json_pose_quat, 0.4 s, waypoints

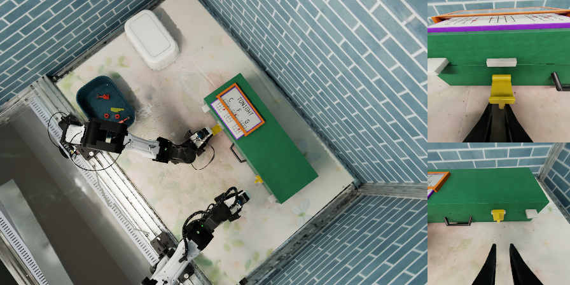R 357 -285 115, 85 -5 -53, -6 -100 0, 21. L 419 -22 28, 92 -4 -40, -5 -100 -2, 20. Camera 307 -181 1269, 8 10 -99, 77 -64 0
{"right": {"position": [0.357, -0.285, 0.115], "rotation": [0.014, 0.875, -0.028, 0.484], "gripper": 0.021}, "left": {"position": [0.419, -0.022, 0.028], "rotation": [0.005, 0.835, -0.026, 0.549], "gripper": 0.020}}

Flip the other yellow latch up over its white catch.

{"right": {"rotation": [0.014, 0.877, -0.030, 0.479], "gripper": 0.020}, "left": {"position": [0.426, -0.030, 0.034], "rotation": [0.012, 0.831, -0.026, 0.555]}}
